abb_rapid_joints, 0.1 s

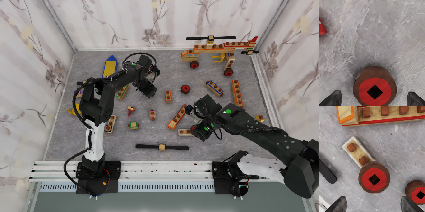R joints 42 66 44 -53 -3 -10, 168 -154 92, 16 20 -97, 77 -63 0, 69. L joints -27 124 92 -45 6 19, 413 99 31, 18 -18 -97, -69 -72 0, 78. Camera -127 9 879, 47 2 -88, 1 -100 -2
T_ROB_R: MoveAbsJ [42.1,66.2,43.9,-52.5,-2.9,-10.1], vmax, fine, tool0;
T_ROB_R: g_MoveTo 69.3;
T_ROB_L: MoveAbsJ [-26.7,123.9,92.1,-45.2,5.7,18.5], vmax, fine, tool0;
T_ROB_L: g_MoveTo 78.0;

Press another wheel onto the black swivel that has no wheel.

T_ROB_R: g_MoveTo 70.1;
T_ROB_L: MoveAbsJ [-27.0,124.8,91.9,-43.6,5.5,17.8], vmax, fine, tool0;
T_ROB_L: g_MoveTo 77.4;
